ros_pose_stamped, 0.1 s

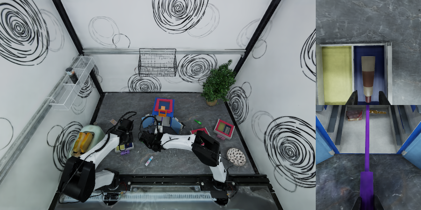R 296 36 65, 74 -13 -65, -16 -99 2, 16. L 254 262 63, 32 10 -94, 26 -97 -1, 25. Camera -126 52 888, 64 0 -77, 0 -100 1
right_pose: {position: {x: 0.2961, y: 0.0361, z: 0.0651}, orientation: {x: 0.907, y: -0.070, z: 0.413, w: 0.042}}
right_gripper: {position: 0.0156}
left_pose: {position: {x: 0.2538, y: 0.2618, z: 0.0633}, orientation: {x: -0.977, y: -0.128, z: -0.169, w: 0.027}}
left_gripper: {position: 0.0249}

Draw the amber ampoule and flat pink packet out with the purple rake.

right_pose: {position: {x: 0.3000, y: 0.0438, z: 0.0641}, orientation: {x: 0.911, y: -0.070, z: 0.406, w: 0.022}}
right_gripper: {position: 0.0000}
left_pose: {position: {x: 0.2536, y: 0.2618, z: 0.0632}, orientation: {x: -0.977, y: -0.128, z: -0.169, w: 0.027}}
left_gripper: {position: 0.0245}
